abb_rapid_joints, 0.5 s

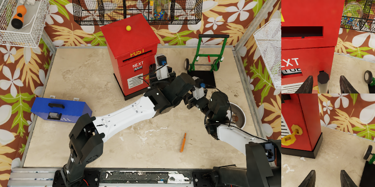R joints 8 83 26 43 -26 -6, 379 -177 150, 80 55 -22, 57 -82 -1, 40. L joints -56 120 105 -21 -69 -36, 414 -41 262, 94 27 -22, 28 -96 3, 45. Camera -5 10 855, 45 2 -89, 1 -100 -2
T_ROB_R: MoveAbsJ [7.6,83.1,26.4,43.3,-26.4,-5.7], vmax, fine, tool0;
T_ROB_R: g_MoveTo 39.5;
T_ROB_L: MoveAbsJ [-56.5,120.2,105.5,-21.0,-69.0,-35.8], vmax, fine, tool0;
T_ROB_L: g_MoveTo 45.2;

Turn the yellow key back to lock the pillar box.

T_ROB_R: MoveAbsJ [21.6,90.0,23.1,61.1,-10.8,36.5], vmax, fine, tool0;
T_ROB_R: g_MoveTo 72.1;
T_ROB_L: MoveAbsJ [-60.0,111.1,106.2,-51.6,-67.1,-54.9], vmax, fine, tool0;
T_ROB_L: g_MoveTo 45.4;
